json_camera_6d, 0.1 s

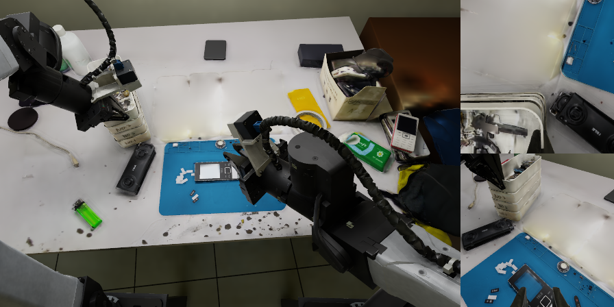R 6 -1 459, -66 -38 65, 70 -63 34, 22. L -232 -81 544, 44 20 87, 39 83 -39, 2. Camera 549, -1 -48 -88
{"right": {"position": [0.006, -0.001, 0.459], "rotation": [-0.282, -0.679, -0.678, 0.699, -0.629, 0.340], "gripper": 0.022}, "left": {"position": [-0.232, -0.081, 0.544], "rotation": [0.806, -0.515, -0.292, 0.390, 0.833, -0.391], "gripper": 0.002}}

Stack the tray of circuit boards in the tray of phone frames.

{"right": {"position": [0.006, -0.001, 0.459], "rotation": [-0.282, -0.680, -0.677, 0.699, -0.629, 0.341], "gripper": 0.022}, "left": {"position": [-0.234, -0.076, 0.553], "rotation": [0.823, -0.518, -0.234, 0.394, 0.816, -0.422], "gripper": 0.000}}
